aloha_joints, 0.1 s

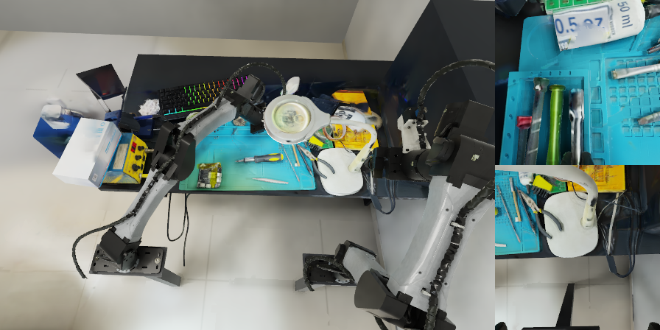R joints -22 63 91 -92 -9 -19, 190 -358 298, 46 -1 -89, -2 -100 0, 93. L joints -35 155 141 -44 27 48, 477 -108 27, 13 -63 -76, -99 -5 -13, 8. Camera -118 -35 849, 47 1 -88, 4 -100 1
[-0.604, 2.705, 2.457, -0.767, 0.466, 0.835, 0.09, -0.387, 1.102, 1.587, -1.604, -0.162, -0.331, 1.00]

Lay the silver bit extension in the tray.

[-0.606, 2.709, 2.454, -0.745, 0.462, 0.829, 0.04, -0.387, 1.102, 1.587, -1.604, -0.162, -0.331, 1.00]
